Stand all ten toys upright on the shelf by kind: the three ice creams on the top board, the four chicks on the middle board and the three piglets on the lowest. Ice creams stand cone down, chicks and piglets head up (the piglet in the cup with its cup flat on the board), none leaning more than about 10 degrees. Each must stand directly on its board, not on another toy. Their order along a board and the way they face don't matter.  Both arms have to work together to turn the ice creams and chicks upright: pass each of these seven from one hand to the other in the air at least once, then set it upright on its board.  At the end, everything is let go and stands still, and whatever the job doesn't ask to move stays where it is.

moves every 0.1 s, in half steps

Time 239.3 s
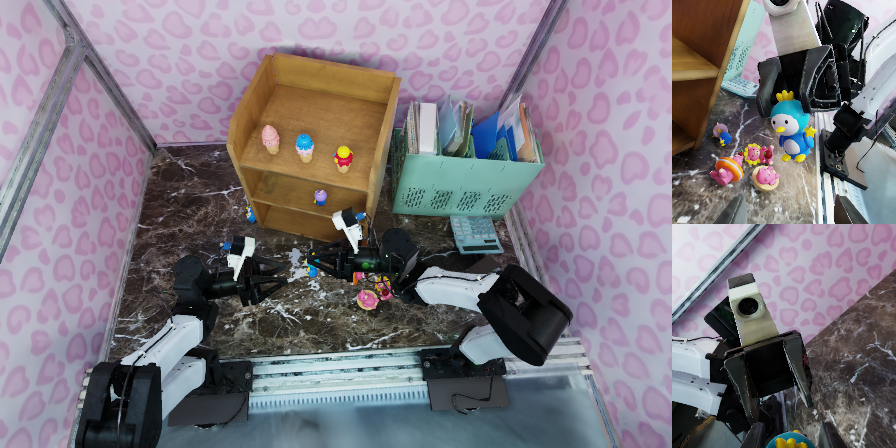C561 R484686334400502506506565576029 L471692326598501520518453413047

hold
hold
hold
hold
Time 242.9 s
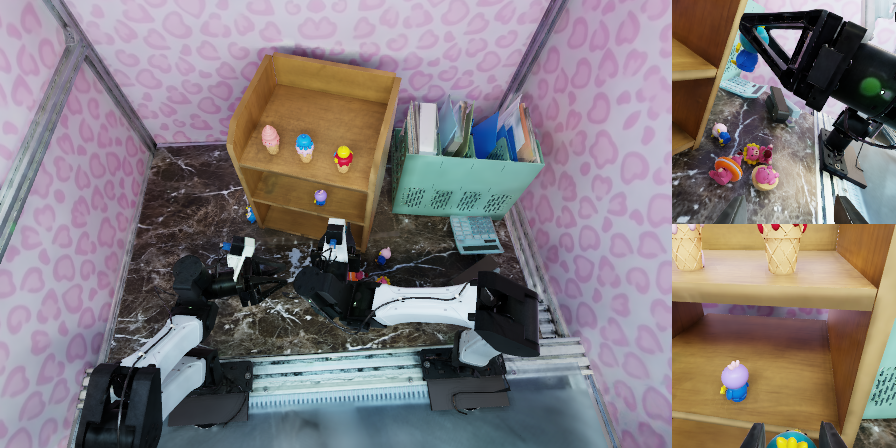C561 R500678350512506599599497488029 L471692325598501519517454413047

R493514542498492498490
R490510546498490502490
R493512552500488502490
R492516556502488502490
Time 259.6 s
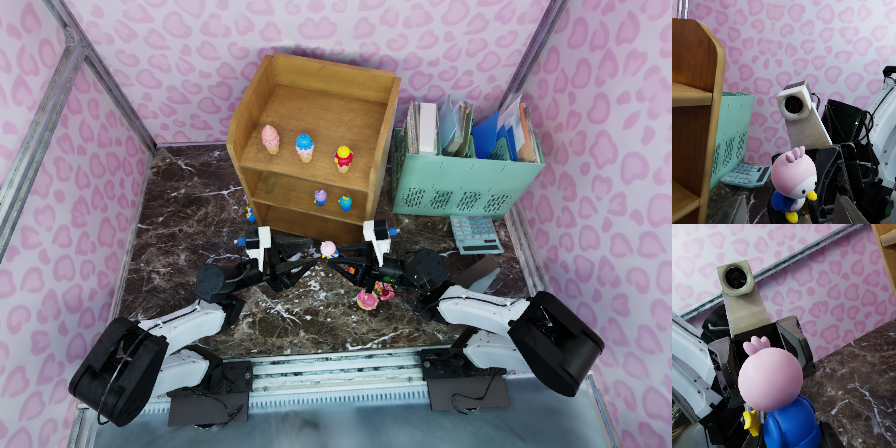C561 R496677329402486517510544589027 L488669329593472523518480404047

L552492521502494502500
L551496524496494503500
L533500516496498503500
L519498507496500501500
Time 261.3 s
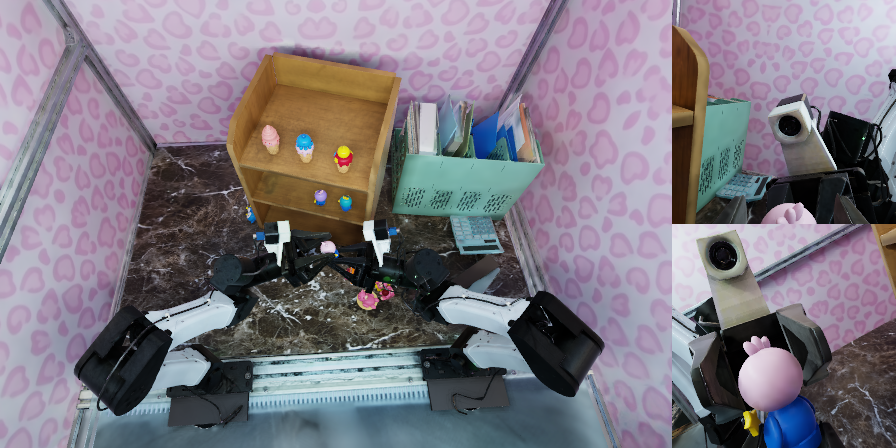C561 R496677329402486517510544589027 L496666331593472523518481403047

hold
L500500500500500500460
L500500500500500500460
L500500500500500500471
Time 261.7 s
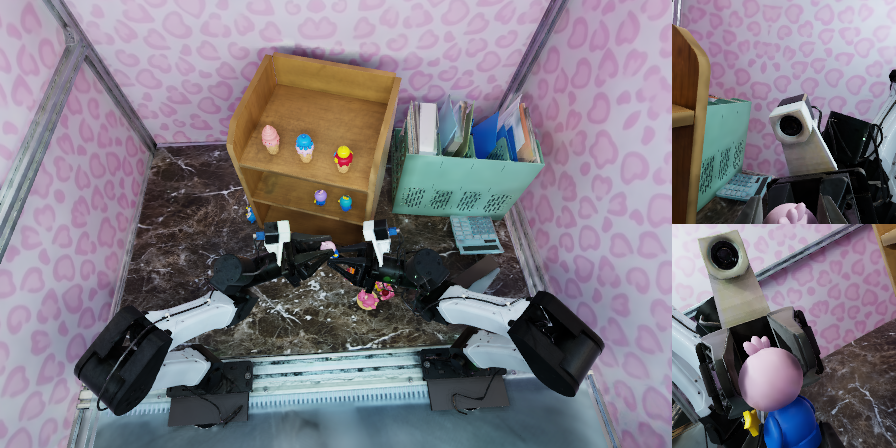C561 R496677329402486517509544589027 L496666331593472523518481404030

L500500498500500500471
L500500500500500500471
R500500498500500500518
R500500500500500500518
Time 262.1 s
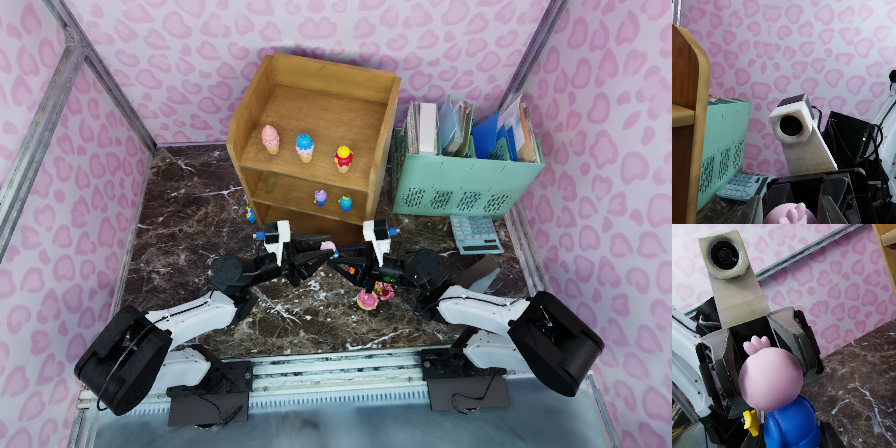C561 R496677329402486517509544589035 L496666331593472523518481404030

R500500498500500500516
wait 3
R502502500
R504502497
R507506495498498498500
R513512492495496497500
R526518485493494495500
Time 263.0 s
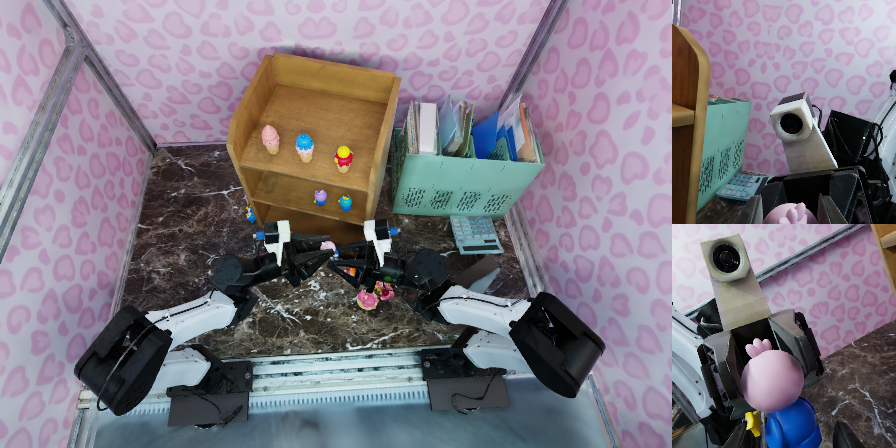C561 R496677329402486517509544589043 L496666331593472523518481404030

R537526481491492494500
R557530476491492494500
R568532474491492494500
R562520481498498498500
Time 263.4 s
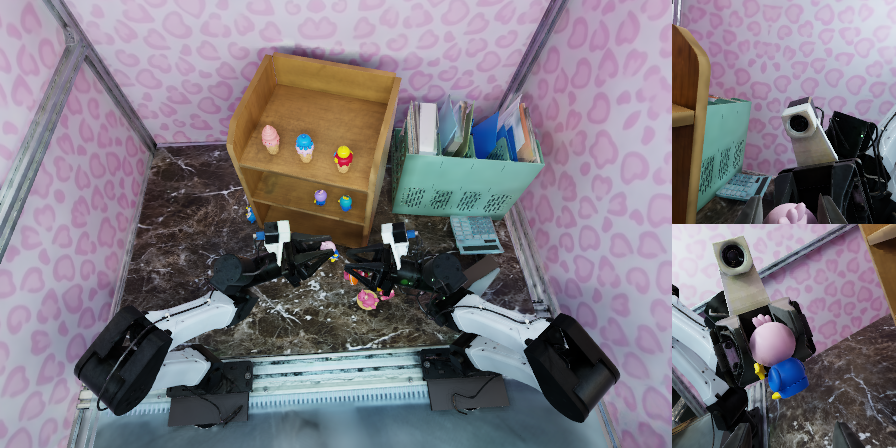C561 R506678328403487518510545589043 L496666331593472523518481404030

R549510487504500499500
R523510492
R511510494
R503514491
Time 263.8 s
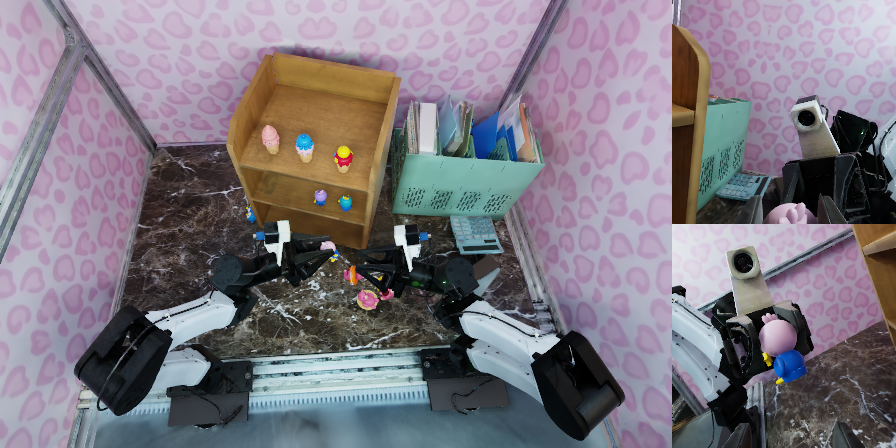C561 R510678328403485518510543590043 L496666331593472523518481404030

R503514493
R503514495
R503514495
R501512496
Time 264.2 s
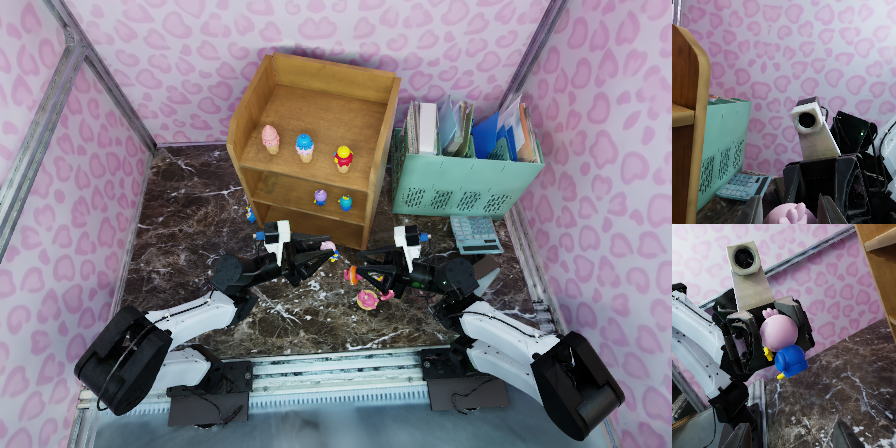C561 R510678327403486517510543590043 L496666331593472523518481404030

R502510498
R500504498
R500502500
hold
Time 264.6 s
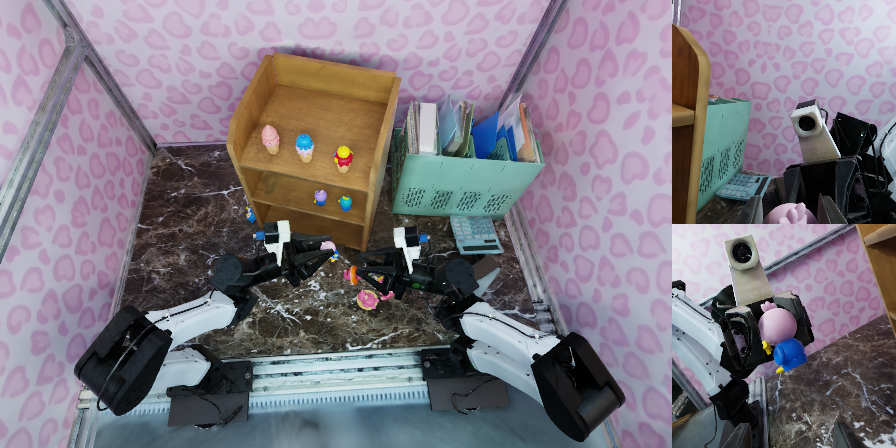C561 R511679327402487517510544589043 L496666331593472523518481404030

hold
L473524531493474505490
L444548565484448513490
L396568589478416522490
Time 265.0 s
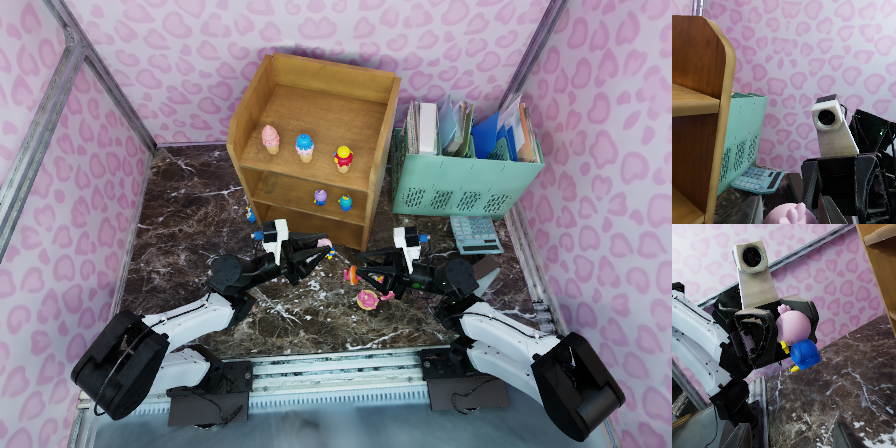C561 R511679327402487517510544589043 L493669335590476536530477408030

L358574602475396531490
L338558604480388536490
L332548605479386540490
L339562601474392547490
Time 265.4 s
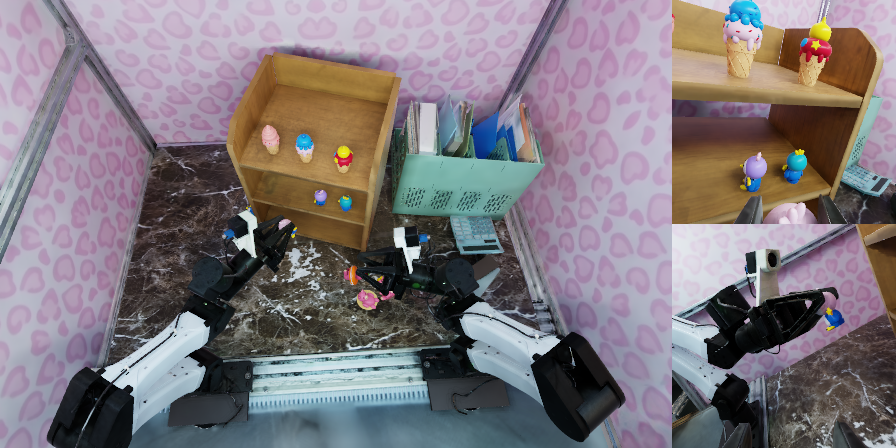C561 R511679327402487517510544589043 L470673350561489579576478438030

L345564598469398552490
L387538573478428538490
L425510546488454522490
L461500521496476513490
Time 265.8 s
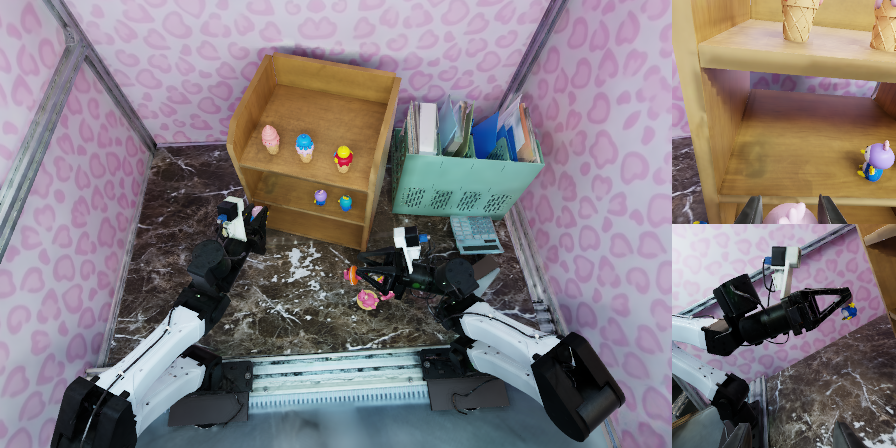C561 R511679327402487517510544589043 L455678361530506595595488471030

L479492510501488506490
L489490504503494504490
L492488503
L494486503
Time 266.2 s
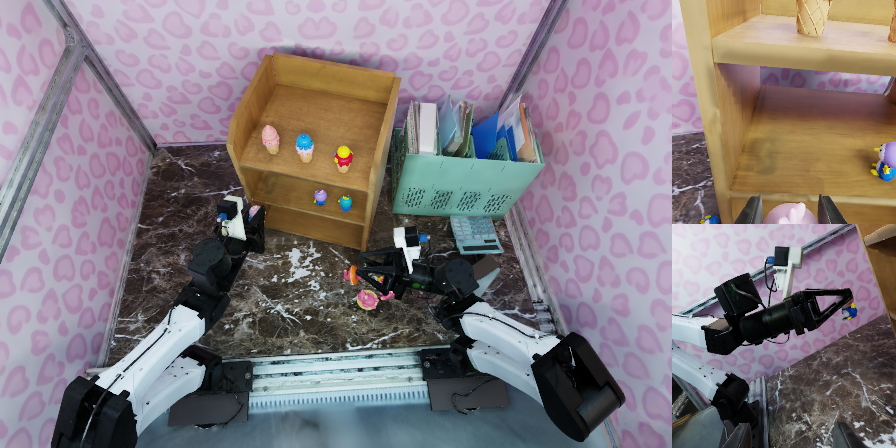C561 R511679327402487517510544589043 L454679362527508596596489474030

L494484503
L496484503
L496488501
L498494500
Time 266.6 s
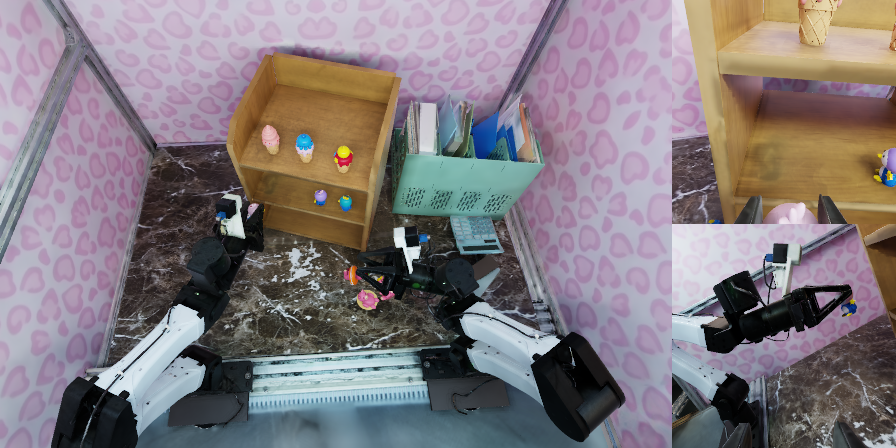C561 R511679327402487517510544589043 L453678362526507596596490474030

hold
hold
L502496498
hold
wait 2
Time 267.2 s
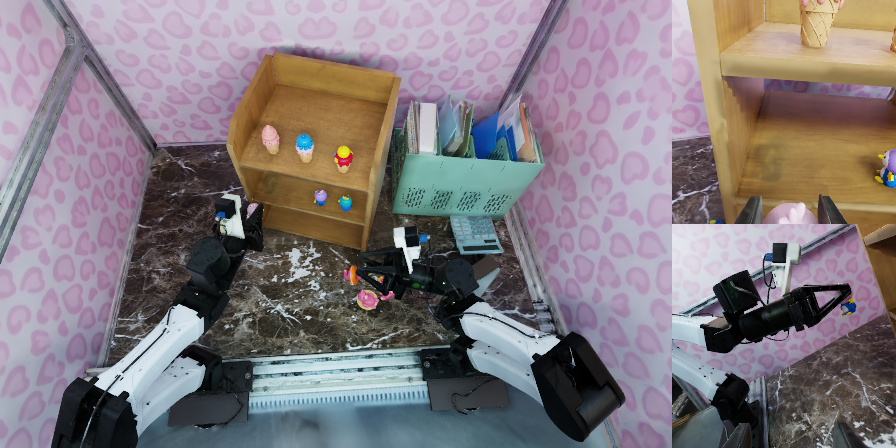C561 R511679327402487517510544589043 L453677362526507596596490475030

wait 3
L502488512504500499490
L505478526510500496490
L508480543510500496490
L512488555510500496490
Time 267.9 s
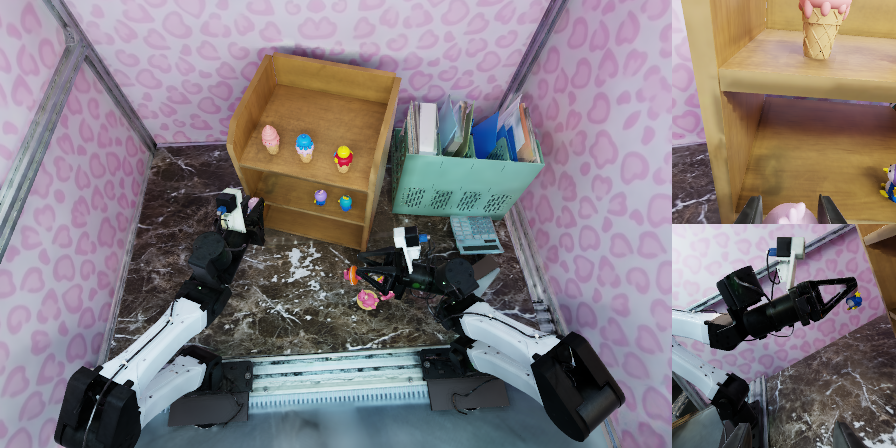C561 R511679327402487517510544589043 L453676366525505597596490476030

L514494558508500499490
L519496560508502499490
L518496558508504497490
L518500556508504497490
